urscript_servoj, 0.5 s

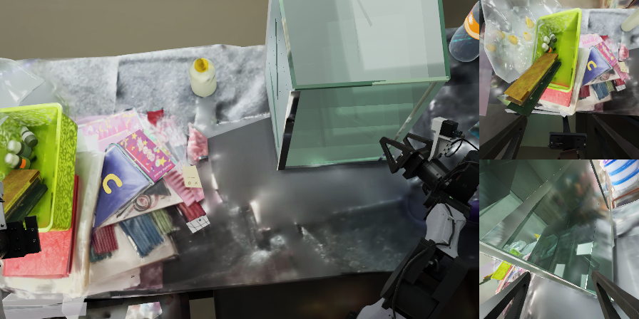R joints -41 101 58 9 -69 8, 411 -452 177, 84 51 -19, 28 -71 -65, 92. L joints 13 76 100 -85 6 11, 271 359 313, 47 2 -88, 2 -100 -2, 92. Camera -11 -49 1431, 31 -4 -95, -11 -99 0
servoj([-0.7128, 1.7696, 1.0184, 0.1558, -1.2009, 0.1412]) # right
rq_move(0) # right
servoj([0.2275, 1.3288, 1.7393, -1.4848, 0.0976, 0.1948]) # left
rq_move(0) # left

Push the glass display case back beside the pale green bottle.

servoj([-0.5948, 1.7726, 1.0318, 0.2572, -1.2196, 0.2493]) # right
